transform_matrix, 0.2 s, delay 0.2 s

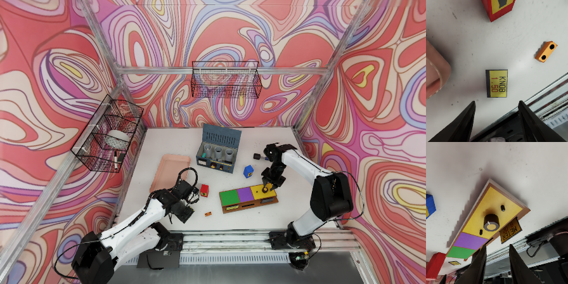R 224 -223 96, -23 10 -97, -69 -72 8, 32. L 120 202 58, 12 -11 -99, -65 -76 0, 61. Camera -121 64 886, 64 -1 -77, -1 -100 0
right matrix: 0.689 -0.688 -0.227 0.224 -0.685 -0.721 0.105 -0.223 -0.236 0.083 -0.968 0.096; gripper: 0.032
left matrix: 0.746 -0.654 0.124 0.120 -0.644 -0.757 -0.114 0.202 0.168 0.005 -0.986 0.058; gripper: 0.061

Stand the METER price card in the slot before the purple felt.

right matrix: 0.235 -0.970 -0.061 0.187 -0.971 -0.237 0.033 -0.223 -0.046 0.051 -0.998 0.097; gripper: 0.021
left matrix: 0.746 -0.654 0.124 0.120 -0.644 -0.757 -0.114 0.202 0.169 0.005 -0.986 0.058; gripper: 0.062
